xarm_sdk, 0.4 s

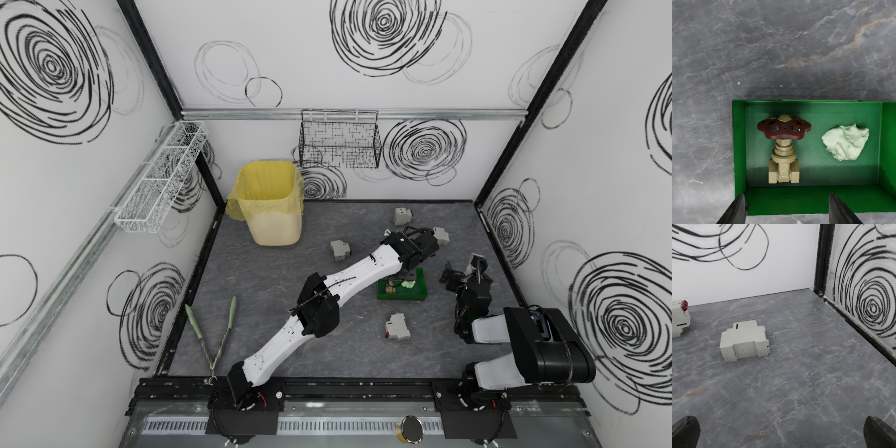R 345 -356 102, 93 -28 -24, -30 -95 -5, 93. L 323 -123 107, 35 -5 -94, -4 -100 3, 45. Camera -130 64 888, 65 0 -76, 0 -100 0
right.set_servo_cartesian([345.3, -356.5, 101.7, -168.6, -75.7, -28.5])
right.set_gripper_position(850)
left.set_servo_cartesian([322.7, -123.2, 107.4, 177.9, -20.4, -1.4])
left.set_gripper_position(412)

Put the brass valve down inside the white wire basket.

right.set_servo_cartesian([345.3, -356.5, 101.8, -168.5, -75.7, -28.6])
left.set_servo_cartesian([318.0, -117.9, 103.9, 179.7, -19.4, -2.1])
left.set_gripper_position(410)
